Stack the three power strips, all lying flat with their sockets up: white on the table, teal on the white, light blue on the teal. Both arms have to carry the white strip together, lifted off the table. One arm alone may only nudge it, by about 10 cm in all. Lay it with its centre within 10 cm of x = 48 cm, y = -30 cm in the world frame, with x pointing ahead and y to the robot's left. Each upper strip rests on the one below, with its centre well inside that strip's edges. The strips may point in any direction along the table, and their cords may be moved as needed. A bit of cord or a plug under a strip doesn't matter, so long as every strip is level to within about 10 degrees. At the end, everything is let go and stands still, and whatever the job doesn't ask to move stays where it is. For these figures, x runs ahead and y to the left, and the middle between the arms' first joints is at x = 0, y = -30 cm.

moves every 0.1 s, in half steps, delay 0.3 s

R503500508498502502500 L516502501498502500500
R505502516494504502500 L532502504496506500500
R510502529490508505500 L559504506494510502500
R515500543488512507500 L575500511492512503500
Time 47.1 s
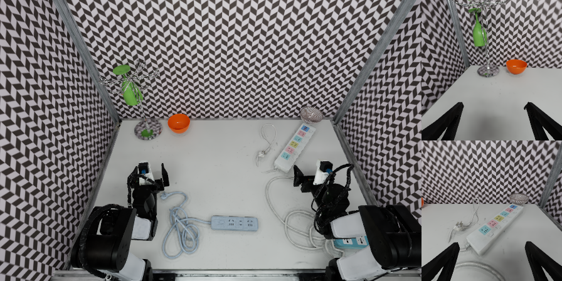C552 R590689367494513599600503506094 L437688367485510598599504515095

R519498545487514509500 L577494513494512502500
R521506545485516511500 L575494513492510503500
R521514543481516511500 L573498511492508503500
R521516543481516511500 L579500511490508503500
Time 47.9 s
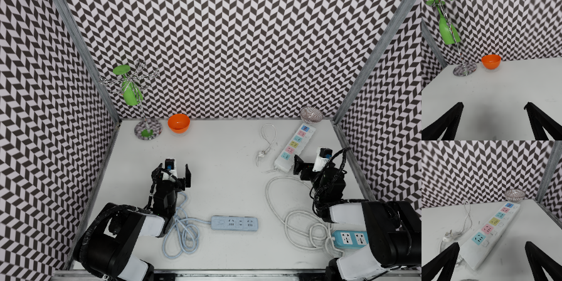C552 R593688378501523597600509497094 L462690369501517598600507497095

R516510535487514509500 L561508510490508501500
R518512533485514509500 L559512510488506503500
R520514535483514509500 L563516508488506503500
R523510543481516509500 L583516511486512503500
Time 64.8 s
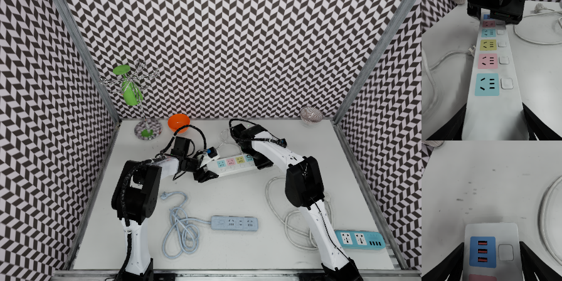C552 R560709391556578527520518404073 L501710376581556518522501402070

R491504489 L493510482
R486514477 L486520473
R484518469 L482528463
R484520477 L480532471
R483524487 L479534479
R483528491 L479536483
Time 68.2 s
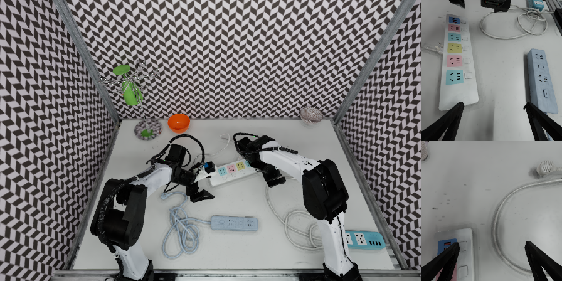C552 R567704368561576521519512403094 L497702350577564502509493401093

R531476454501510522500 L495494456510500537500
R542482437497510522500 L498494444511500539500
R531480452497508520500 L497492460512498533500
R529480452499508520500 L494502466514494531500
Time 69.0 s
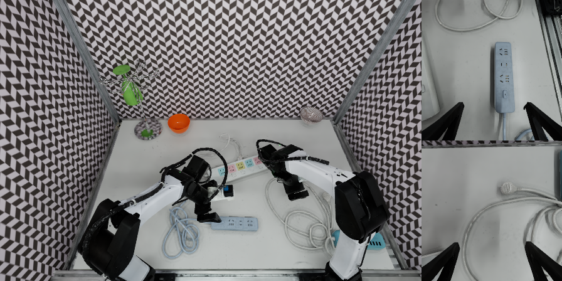C552 R584700351559580513510509401094 L504701327560579491495493400093

R531486448497506520500 L491498511521488515500
R542488433493506520500 L493500511521488515500
R531488448497506518500 L497496516521490511500
R529488450497504518500 L498490526523490509500
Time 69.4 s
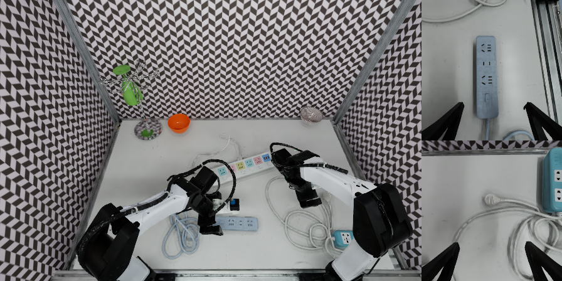C552 R592698343557581509506507400094 L505704318553584488492490401093

R532494442495504518500 L494484534522490507500
R541496429493506518500 L494484536522490505500
R531494448497506518500 L494484536522490505500
R527500450497502516500 L494484536522490505500
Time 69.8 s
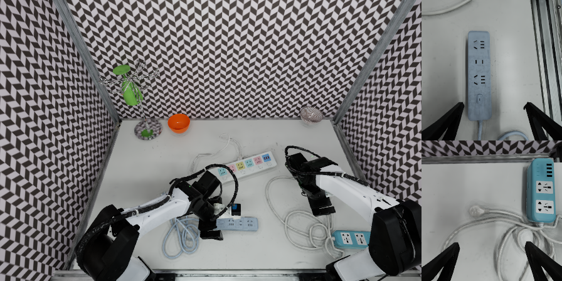C552 R600697334556583505503505400094 L505706315550586487492489401093

R530510444495500516500 L496486532520492505500
R540516431495502516500 L496492526516494505500
R527508452501502516500 L495498518510496505500
R520508465503498516500 L497498512508498503500
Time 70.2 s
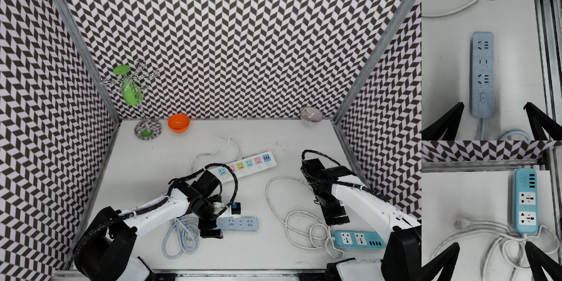C552 R608697325554584501499502400094 L505705317550586491494493400093

R516512473503496516500 L501496508
R518516469503498516500 L502496504
R514512475505498514500 L502496502
R509510485507496514500 L502496500
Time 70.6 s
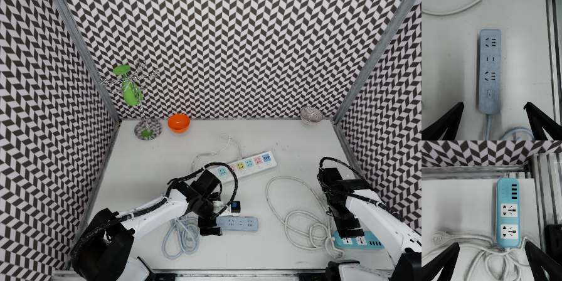C552 R615698315553585497496498400094 L504705319548588497497498400093

R501508492509496513500 L502496500
R500508496509496513500 L502496500
R498506498509498513500
R498506500509498513500
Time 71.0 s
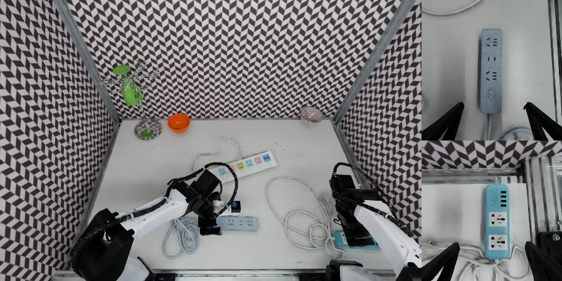C552 R620700309552585494495496400094 L504704320548588498497499400093

R498506500509498513500
R498506500511498511500
R494504502511498511500
R490504507511498511500
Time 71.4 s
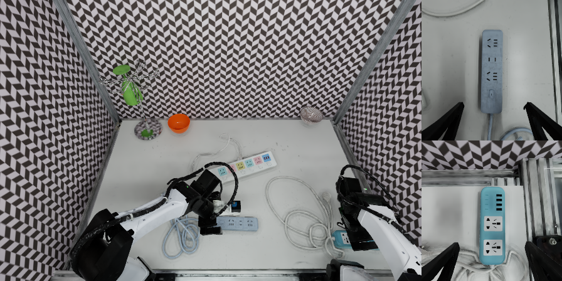C552 R622701306551586493495495400094 L504704320548588498497500400093

R489502511511498511500
R489502511511498511500
R489502511511500511500
R487502511513500511500
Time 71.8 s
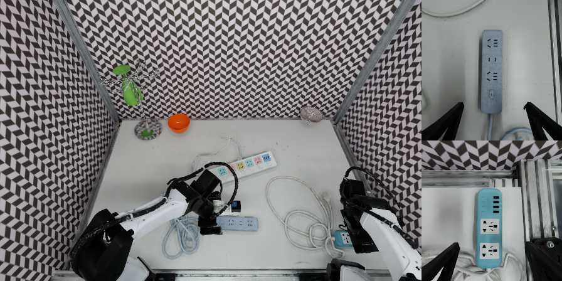C552 R623701305551586493496494400094 L504704320548588498497500400093

R489502511511500509500
R491502509507500508500
R496502504
hold
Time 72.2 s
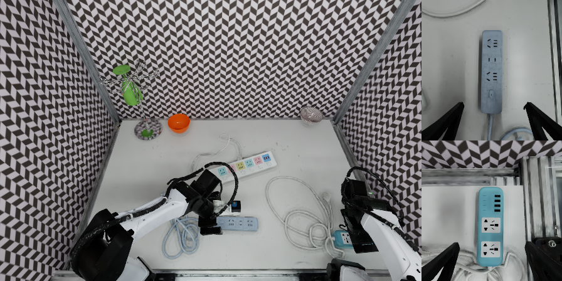C552 R623701306549587496496497400094 L505704320548588498497500400093

hold
hold
hold
R491496511500494498500
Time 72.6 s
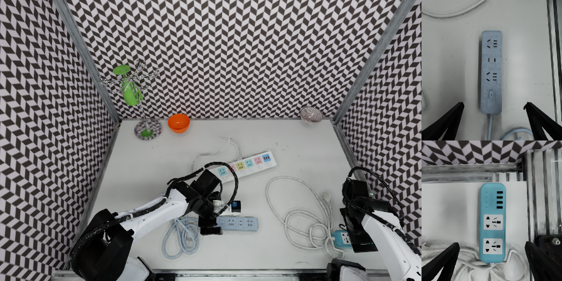C552 R622702306546589497496499400094 L505704320549587498496500400093

R481494521500488498500
R463490543498480500500
R452484557500474500500
R454478559502476500500
R452478557502476500500
R448480558500476500500
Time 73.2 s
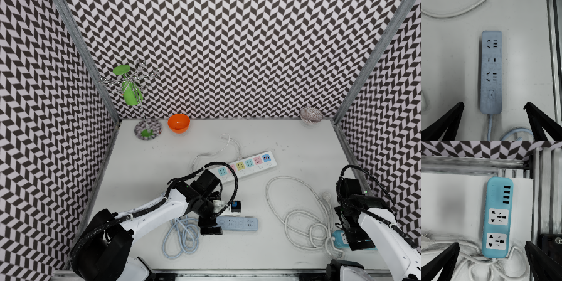C552 R618702310545589500506497400094 L505704320549587498496500400093

R444480558500474500500
R442482560500472502500
R442482560500470502500
R442484562498470502500
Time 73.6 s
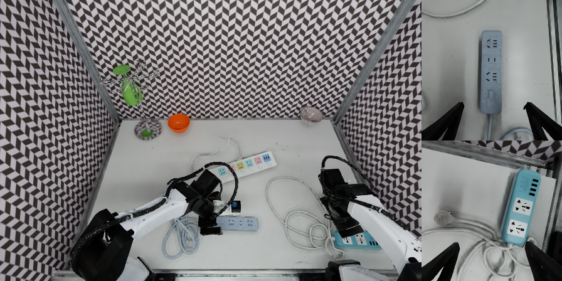C552 R609700320544589507522497403094 L505704320548587498496499400093

R438486566498468502495
R436488570500466502495
R438490568500464502500
R436490568500464504494
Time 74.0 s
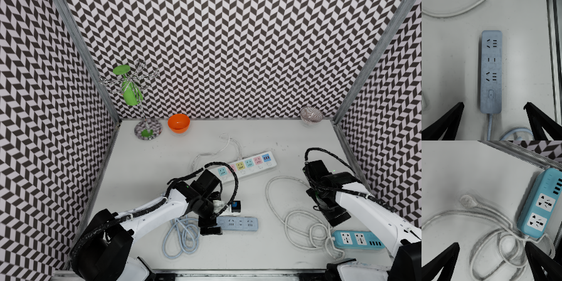C552 R600698330542590513538496407093 L505704320548587498496499400093

R434490570500462504495
R434492570500464504500
R432492571500462504494
R430494571500460502494
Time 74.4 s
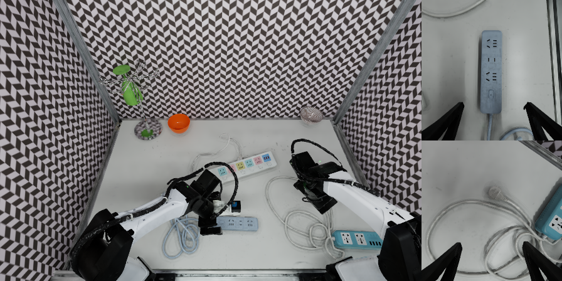C552 R591698340538591519553495416086 L505704320548587498496499400093

R430492569500462502500
R428494569500460504495
R428494571498460504495
R432494569498462504500
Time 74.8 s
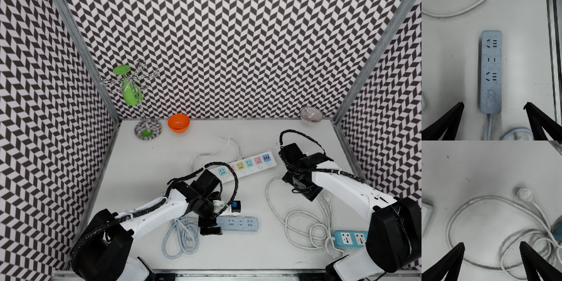C552 R582697350533591524568495427079 L505704320548587498496499400093

R428494571498460504495
R426494569498458504495
R428494565500460504500
R426496567500460502494
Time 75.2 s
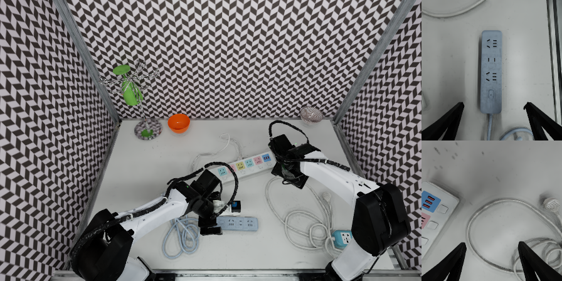C552 R572697361527592528580494441073 L505704320548587498496499400093

R424496567498458502494
R426496565498460502500
R426500561496458502500
R428504557494458502500
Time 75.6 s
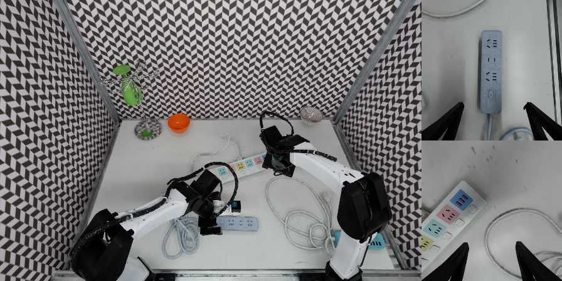C552 R562697371520593531590495457066 L505704320548587498496499400093

R429508555494458502500
R429514553494458502500
R427518551494458500500
R427520551494458500500
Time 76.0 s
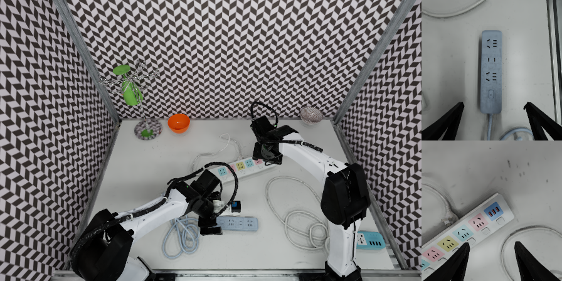C552 R552696383512593535597497474064 L505704320548587498496499400093

R431520545494462500500
R442520534492466501500
R451518523492470501500
R459516515492476501500
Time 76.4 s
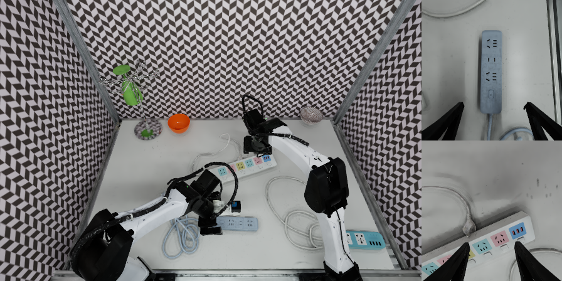C552 R542698394505593536600498493064 L505704320548587498496499400093

R466516508492480501500
R470514504494484500500
R474516502494486500500
R474516500494486500500
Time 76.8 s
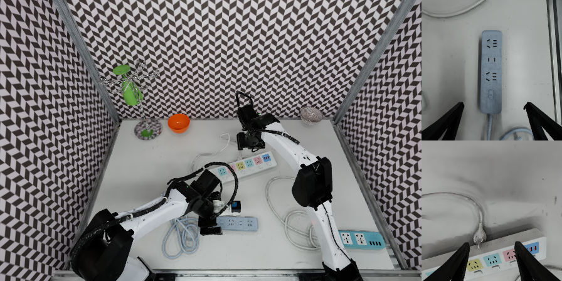C552 R536700400500594535600498505064 L505704320548587498496499400093

R472514504494486500500
R472516502494488500500
R476518500494488500500
R483520487490492499500
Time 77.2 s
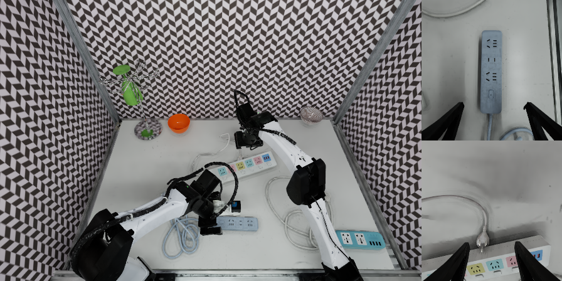C552 R534700402497594534599499511064 L505704320548587498496499400093

R487518485492494499500
R487514487494496498500
R485512491494496500500
R484512493496496500500
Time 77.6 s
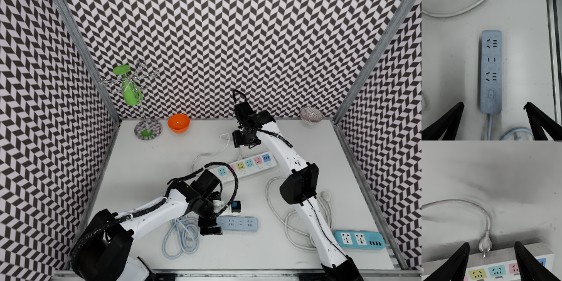C552 R532701404496594534599499514064 L505704320548587498496499400093

R484512495
R486510495
R492506497
hold
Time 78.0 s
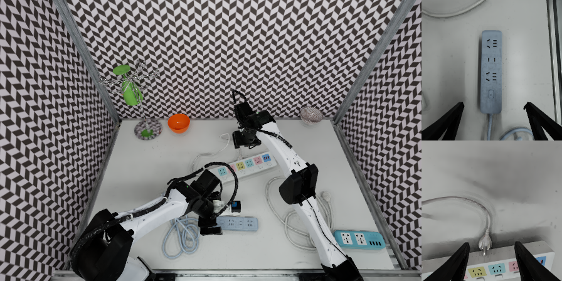C552 R532701403496594533599499515064 L505704320548587498496499400093

R500498504
R502498504
hold
hold
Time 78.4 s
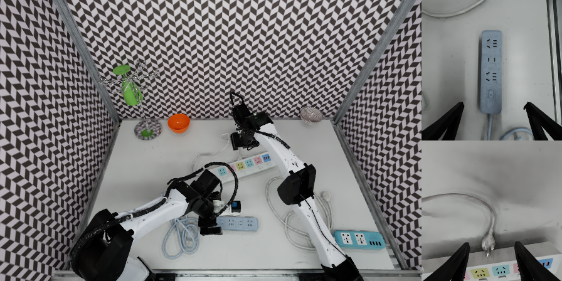C552 R530703402495595532599499517064 L505704320548587498496499400093

hold
R502512500500504500491
R502522500500508500491
R500544498500516500482
R500566494500524500486
R496556496506524502487
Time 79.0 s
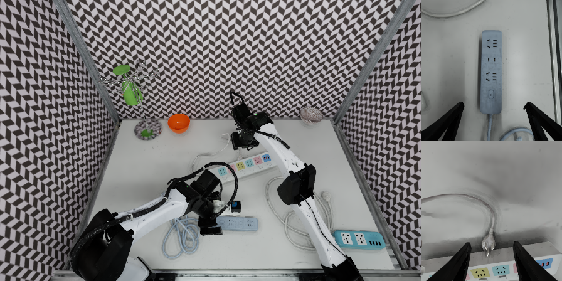C552 R530703402495595532599499517058 L505704320548587498496499400093

R480506525525522508494
R485512519518516507500
R493512512514512505500
R499500510512508503500
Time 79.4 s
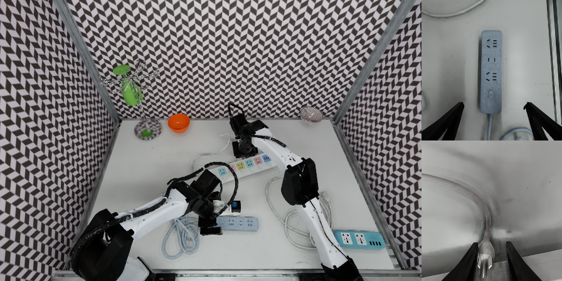C552 R532717399500597525600497509038 L505704320548587498496499400093

R499506508510506501500
R499504508508506499500
R500504504506506500500
R502504502504506498500
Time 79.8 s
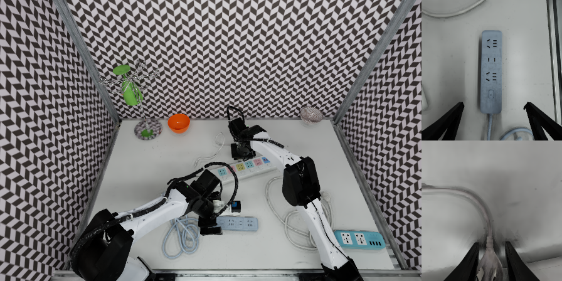C552 R530720400499595530600500505037 L505704320548587498496499400093

R502506498
R504504498
R502504498
R504506498500502498464
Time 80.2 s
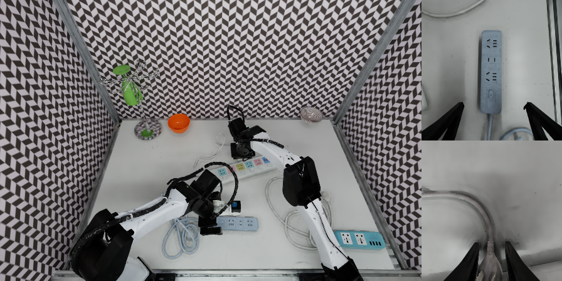C552 R530720401498595532600500504037 L505704320548587498496499400093

R504504498500502498464
R506506494498502498477
R506506494498502498477
R506506494498502498477
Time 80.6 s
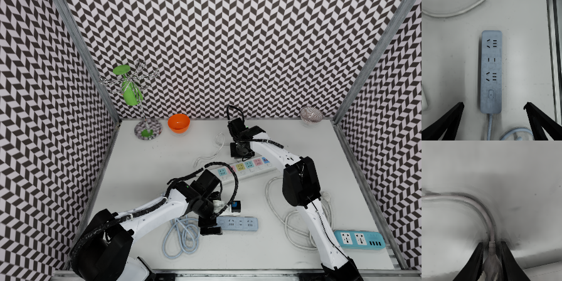C552 R529720401499594533600500504024 L505704320548587498496499400093

R506506498
R506504502
R507504510
R505502518500500498490
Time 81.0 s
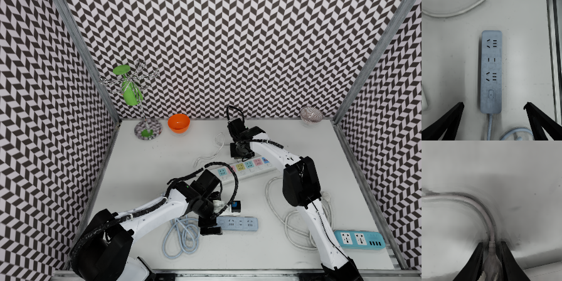C552 R529720401499594534600500503024 L505704320548587498496499400093

R504502528502500498490
R502502534506498500490
R507500550512498499490
R512500557516498501490
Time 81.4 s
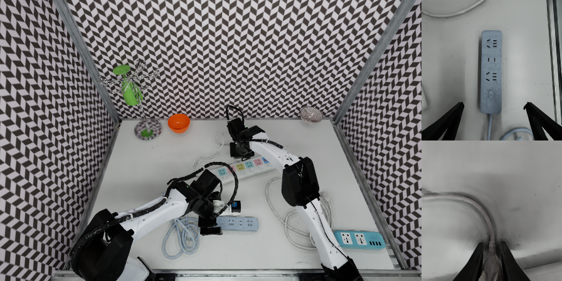C552 R529720402500594533600500503024 L505704320548587498496499400093

R514500553516500501490
R514500555518500501490
R514498559520500501490
R512498561520500501490
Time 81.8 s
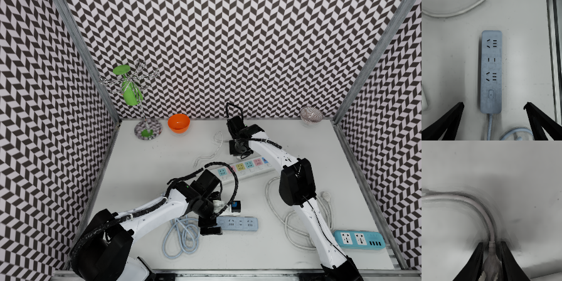C552 R529720406499593536600500503024 L505704320548587498496499400093

R512498561520500501490
R514498557520500501490
R514500553518502501490
R513500551518502499490
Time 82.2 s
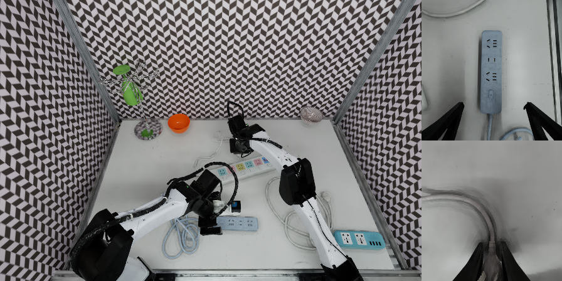C552 R529719409498592540600500504024 L505704320548587498496499400093

R511500549516500499490
R511500545516500499490
R513500541514502501490
R512502533512502501490
